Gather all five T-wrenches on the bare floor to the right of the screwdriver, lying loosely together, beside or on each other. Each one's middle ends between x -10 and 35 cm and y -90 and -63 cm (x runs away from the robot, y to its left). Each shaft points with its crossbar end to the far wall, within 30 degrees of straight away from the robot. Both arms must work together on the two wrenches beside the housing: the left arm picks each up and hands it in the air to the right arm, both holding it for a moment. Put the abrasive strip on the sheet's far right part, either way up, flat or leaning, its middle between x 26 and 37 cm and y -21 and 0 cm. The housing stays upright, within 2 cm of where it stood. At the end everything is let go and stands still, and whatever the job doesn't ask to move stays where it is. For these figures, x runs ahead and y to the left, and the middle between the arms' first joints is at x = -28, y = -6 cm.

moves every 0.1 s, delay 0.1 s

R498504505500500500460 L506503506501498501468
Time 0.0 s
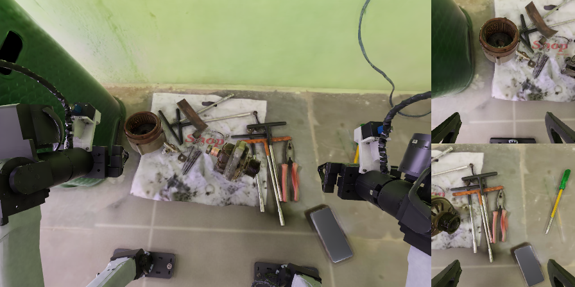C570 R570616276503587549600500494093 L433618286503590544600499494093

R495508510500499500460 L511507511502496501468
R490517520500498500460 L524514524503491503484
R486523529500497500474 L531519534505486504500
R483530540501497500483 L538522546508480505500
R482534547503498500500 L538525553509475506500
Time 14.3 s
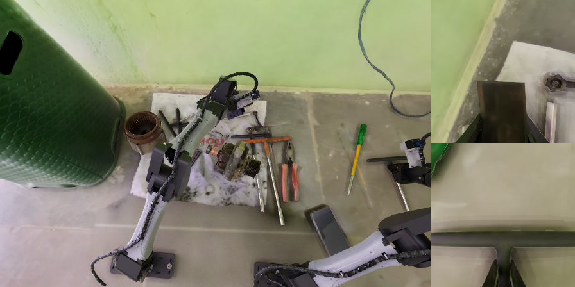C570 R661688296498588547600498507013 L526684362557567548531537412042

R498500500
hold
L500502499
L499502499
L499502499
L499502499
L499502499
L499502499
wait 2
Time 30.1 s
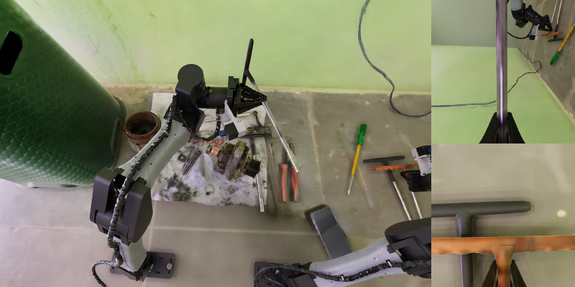C570 R670685289510588547599486505014 L531612320599496490504600498010

R499501508502498499490 L501497493503505499490
R497500506 L500497495502503499490
R497500506 L500497496
R497500506 L500499497
R497500506 L500500497
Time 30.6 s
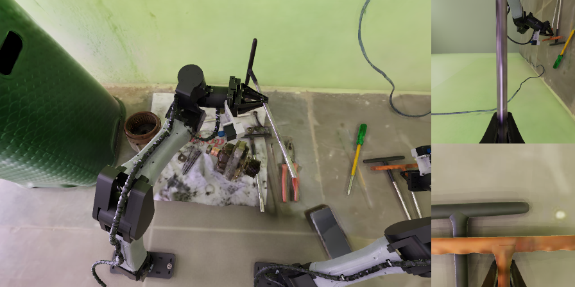C570 R670685289511588547599485505014 L531611319599495487505600501010

R497500506 L500500498
R497500506
R497500505
R497500503
R498500501
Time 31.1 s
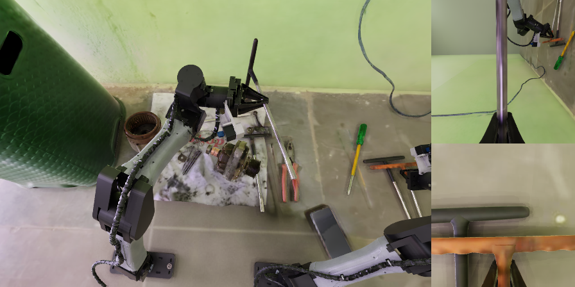C570 R670685291511587548599484506014 L531611318599495485506600501010

hold
hold
R499500500500500501515
R499500500500500501516
R499500500500500501513
R500501497
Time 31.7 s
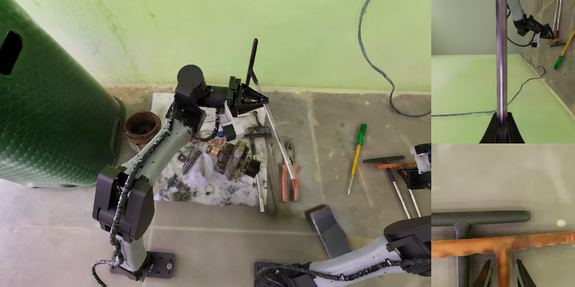C570 R670685292510586550599485507027 L531611318599495485506600501010

R501502496
R501502496
R500493494
R499484493
R492464493499501501514
R487445495501501502514
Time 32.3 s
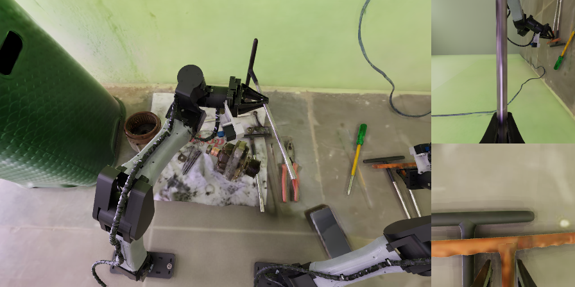C570 R668685291508587549599487507031 L531611318599495485506600501010

R469437508504501506509
R453431522509501510500
R438436534511500515500
R428446539512500520500
R425457534510501524500
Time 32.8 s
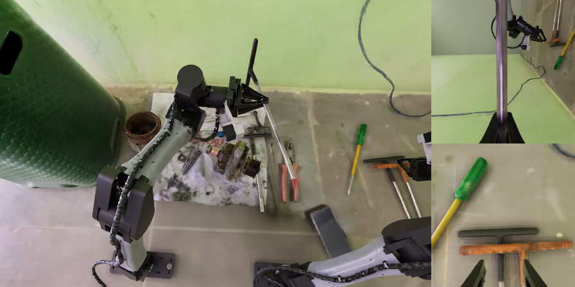C570 R653664300498583556599496509042 L531611318599495485506600501010

R425462528509502527500
R426458523508503527500
R426453521508502527500
R424449518507502527500
R423449515506501527500
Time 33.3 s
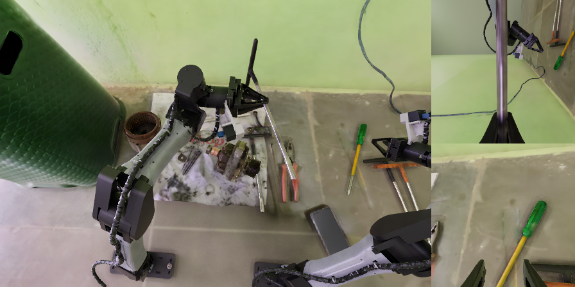C570 R626653312473573562596526511042 L531611318599495485505600501010

R421451510503500528500
R421452506502499529500
R421452501500499530500
R421452497499499531500
R422451492497498531500
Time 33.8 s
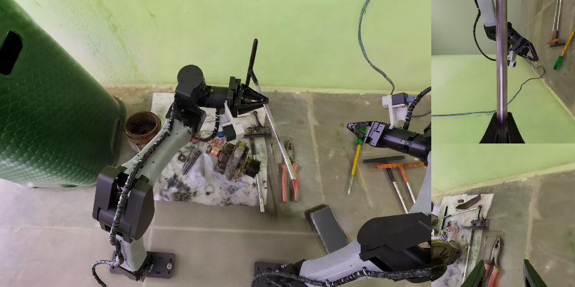C570 R599640316451561562584552515042 L531611318599495485505600501010

R423450488496497531500
R424449483494496532500
R425450479492495532500
R427452475490494532500
R430453472489493531500
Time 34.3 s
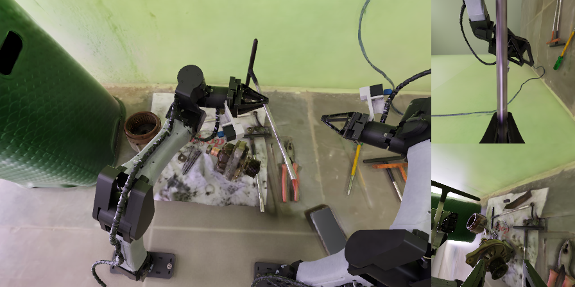C570 R570625313428544555560579516042 L531611318599495485505600501010

R437457471488493529500
R443460472489494526500
R449469480491496521500
R453476488493497517500
R458483500497498511500
